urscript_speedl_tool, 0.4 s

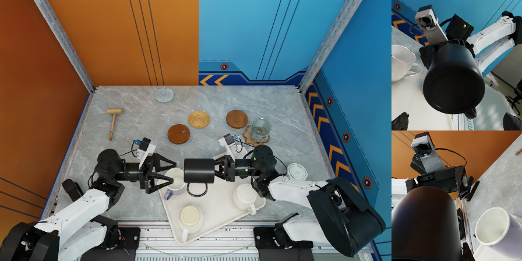R 33 661 284, -100 3 1, 3 76 65, 8. L -82 631 257, 100 1 -1, 0 -59 -81, 92. Camera 847, 0 84 55, 100 0 0

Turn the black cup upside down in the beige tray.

speedl(in_tool([0.000, 0.000, 0.000, 0.00, 0.00, 0.00]), a=5) # right
rq_move(255) # right
speedl(in_tool([0.001, 0.003, 0.029, 0.00, 0.00, 0.00]), a=5) # left
rq_move(0) # left
